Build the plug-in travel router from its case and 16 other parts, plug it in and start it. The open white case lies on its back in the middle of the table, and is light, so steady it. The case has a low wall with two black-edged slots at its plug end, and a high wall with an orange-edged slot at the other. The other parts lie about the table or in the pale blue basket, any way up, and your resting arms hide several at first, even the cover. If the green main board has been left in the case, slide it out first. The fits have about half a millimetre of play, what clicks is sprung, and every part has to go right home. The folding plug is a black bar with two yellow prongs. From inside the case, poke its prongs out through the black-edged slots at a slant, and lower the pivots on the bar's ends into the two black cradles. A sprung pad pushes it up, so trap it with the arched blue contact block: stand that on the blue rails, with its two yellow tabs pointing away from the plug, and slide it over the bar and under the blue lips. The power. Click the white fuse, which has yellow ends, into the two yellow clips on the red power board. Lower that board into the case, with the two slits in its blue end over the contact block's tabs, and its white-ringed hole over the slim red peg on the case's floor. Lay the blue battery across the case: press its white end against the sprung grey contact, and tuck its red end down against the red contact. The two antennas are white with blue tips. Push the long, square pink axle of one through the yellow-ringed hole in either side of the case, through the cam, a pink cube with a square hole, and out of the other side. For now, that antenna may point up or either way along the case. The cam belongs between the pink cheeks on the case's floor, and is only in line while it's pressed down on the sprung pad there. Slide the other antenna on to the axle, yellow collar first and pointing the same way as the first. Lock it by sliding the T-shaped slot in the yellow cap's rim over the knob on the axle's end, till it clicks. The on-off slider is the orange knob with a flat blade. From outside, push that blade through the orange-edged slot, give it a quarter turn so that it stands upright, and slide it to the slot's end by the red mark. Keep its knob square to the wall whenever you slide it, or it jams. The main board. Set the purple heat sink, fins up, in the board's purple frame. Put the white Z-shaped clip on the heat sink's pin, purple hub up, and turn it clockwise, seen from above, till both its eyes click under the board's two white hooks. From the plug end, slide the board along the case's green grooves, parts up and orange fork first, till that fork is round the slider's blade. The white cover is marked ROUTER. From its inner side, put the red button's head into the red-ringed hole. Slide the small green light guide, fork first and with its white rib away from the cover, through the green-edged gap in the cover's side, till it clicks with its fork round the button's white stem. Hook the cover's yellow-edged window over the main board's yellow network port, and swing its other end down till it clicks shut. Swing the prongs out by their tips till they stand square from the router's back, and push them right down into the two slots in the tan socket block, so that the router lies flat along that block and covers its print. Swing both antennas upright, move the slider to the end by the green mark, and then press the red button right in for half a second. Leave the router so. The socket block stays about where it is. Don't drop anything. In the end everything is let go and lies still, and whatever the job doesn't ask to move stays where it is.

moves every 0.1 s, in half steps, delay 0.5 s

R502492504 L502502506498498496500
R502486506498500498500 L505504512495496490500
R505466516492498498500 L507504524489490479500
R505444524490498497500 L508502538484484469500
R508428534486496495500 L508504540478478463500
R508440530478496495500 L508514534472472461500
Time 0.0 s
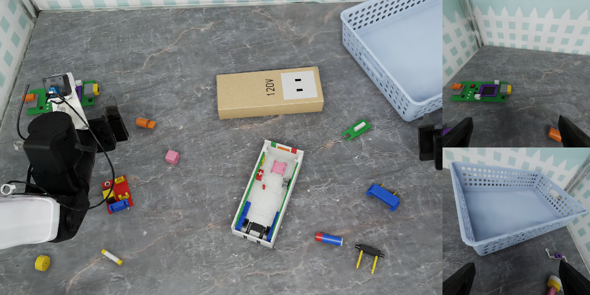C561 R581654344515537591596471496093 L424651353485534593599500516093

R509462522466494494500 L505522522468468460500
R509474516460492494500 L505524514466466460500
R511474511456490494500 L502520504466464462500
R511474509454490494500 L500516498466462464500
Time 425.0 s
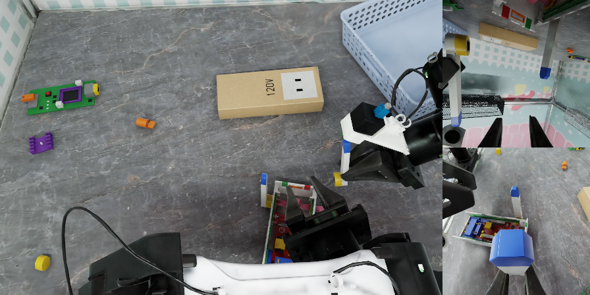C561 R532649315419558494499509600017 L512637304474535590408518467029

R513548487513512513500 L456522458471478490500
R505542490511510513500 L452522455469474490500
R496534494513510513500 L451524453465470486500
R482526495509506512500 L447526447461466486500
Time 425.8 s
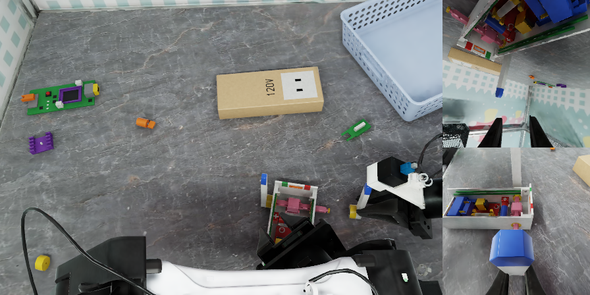C561 R539667308416553512516502599017 L502645293465563570420518443029

R492508494496500504500 L471520447457462482500
R494508494 L479518449457462480500
R496508494 L485516449457464478500
R496508492 L491514450459464476500
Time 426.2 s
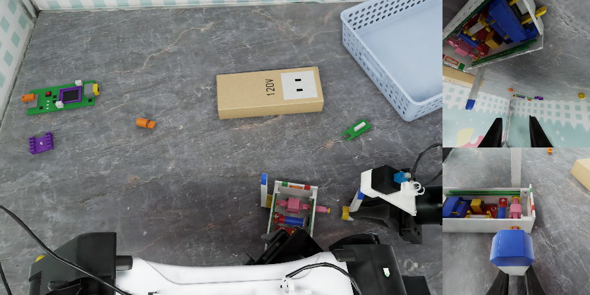C561 R536669308415551516517498598017 L496648285461577551431512429029

R496508494 L497512452459464476500
R496508492 L504508454459464474500
R496506492 L510504457457466474500
R496504494 L514500461456466472500
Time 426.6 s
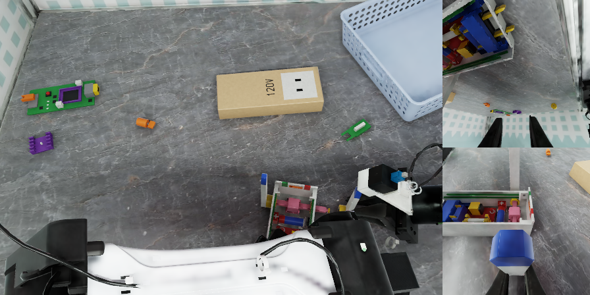C561 R535669308415550517518499598017 L492650279460588528446502416029

R498502494 L520496463458468470500
R498500494 L524494469458468466500
L529490472460470464500
L533486482460472462500
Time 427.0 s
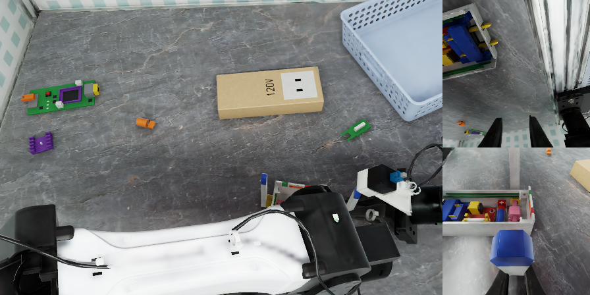C561 R535669308415550516518499598017 L491651274467594505461491408029

L538482490462472458500
L542482508465476454500
L545482522471478451500
L545486546483484451500
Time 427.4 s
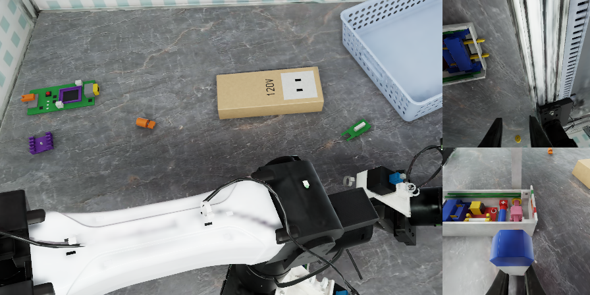C561 R535670308415550515518500598017 L493650271480596483474478406029

L541492562493490450500
L535496558500496456500
L527502565510502463500
L522508571518506471500
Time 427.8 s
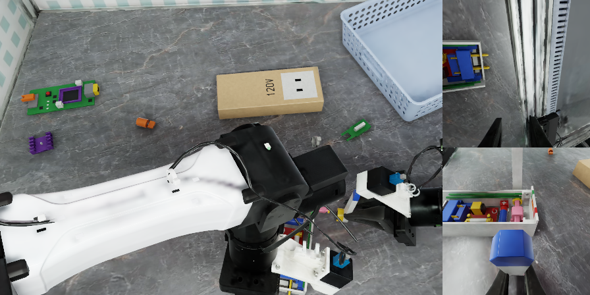C561 R535670308414549515518500598017 L496648272500594466486466407029

L516512581523506475500
L511512563519506481500
L506520570523508487500
L502526574528510493500
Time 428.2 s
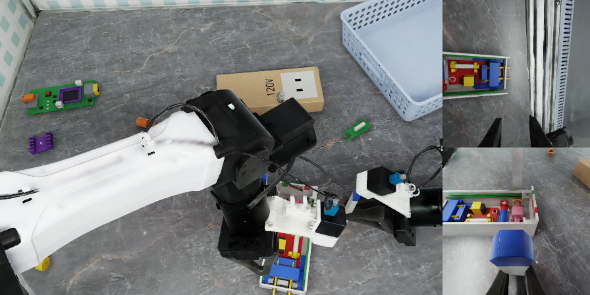C561 R534670308414549515517500598017 L500648283519591464489466407029

L498530582530508494500
L498530576526508497500
L500526568524508499500
L501522558522508499500
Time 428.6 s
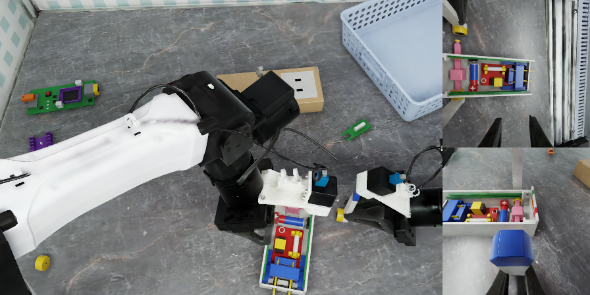C561 R534670308414549515517500598017 L500648293527592472487475404029

L503518554520508499500
L505514548518506497500
L506512544516506497500
L506512538514506497500
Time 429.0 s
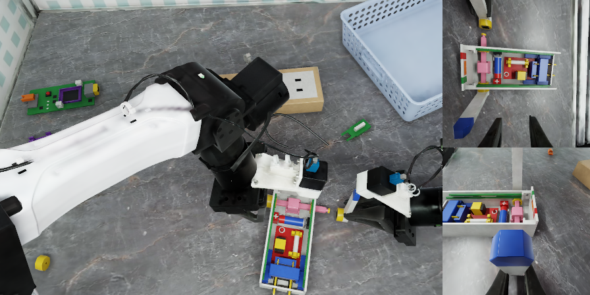C561 R534670308414549515517500598017 L498651302527595482486486402029

L506512536512506497500
L508512536512504495500
L508512536512504495500
L510510532510504495500
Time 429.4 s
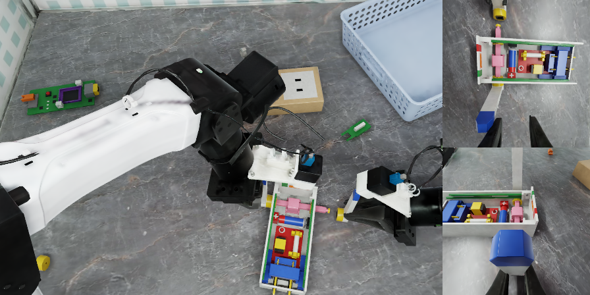C561 R534670308414549515517500598017 L497653308524596489484493402030

L509510524506504496500
L511510519506504496500
L511508517504504496500
L511508517504504496500
